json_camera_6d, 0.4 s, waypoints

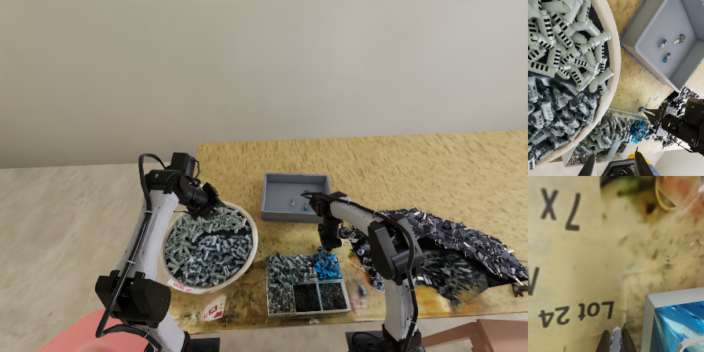R 247 278 907, 11 79 60, 3 60 -80, 7. L -141 104 753, 50 36 79, 66 -75 -7, 26. Camera 896, -2 -66 -75
{"right": {"position": [0.247, 0.278, 0.907], "rotation": [0.993, -0.108, -0.039, 0.034, 0.603, -0.797], "gripper": 0.007}, "left": {"position": [-0.141, 0.104, 0.753], "rotation": [-0.565, -0.558, 0.608, 0.659, -0.749, -0.074], "gripper": 0.026}}

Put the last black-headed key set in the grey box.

{"right": {"position": [0.240, 0.193, 0.860], "rotation": [0.976, -0.211, 0.045, 0.175, 0.649, -0.740], "gripper": 0.002}, "left": {"position": [-0.141, 0.105, 0.753], "rotation": [-0.565, -0.558, 0.608, 0.659, -0.748, -0.074], "gripper": 0.025}}
